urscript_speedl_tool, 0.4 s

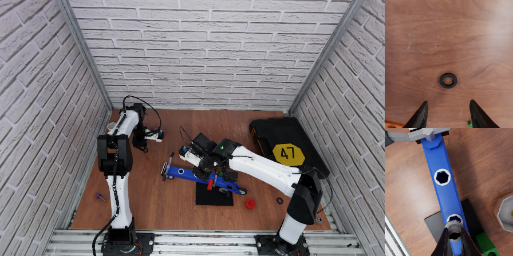R 37 740 360, -30 94 18, 49 0 87, 16. L -243 836 556, -1 100 -1, 8 -1 -100, 50. Camera 891, 1 78 63, 100 -2 0

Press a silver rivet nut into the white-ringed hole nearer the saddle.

speedl(in_tool([-0.004, -0.002, 0.011, 0.00, 0.00, 0.00]), a=5) # right
rq_move(255) # right
speedl(in_tool([0.000, 0.000, 0.000, 0.00, 0.00, 0.00]), a=5) # left
rq_move(120) # left
